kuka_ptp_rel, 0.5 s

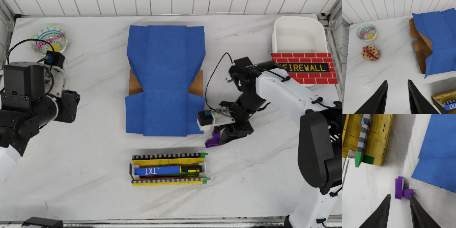R joints 17 114 78 -67 -28 -88, 278 -137 45, -31 40 -86, 94 26 -22, 40. L joints -7 68 61 -43 2 2, 324 256 199, 62 -11 -77, -18 -98 0, 41. Camera -7 6 846, 40 0 -91, -1 -100 0

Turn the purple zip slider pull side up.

R: PTP_REL {A1 1.17, A2 0.07, A3 -3.26, A4 4.43, A5 -0.08, A6 1.96}
R: GRIP(40.6)
L: GRIP(42.5)
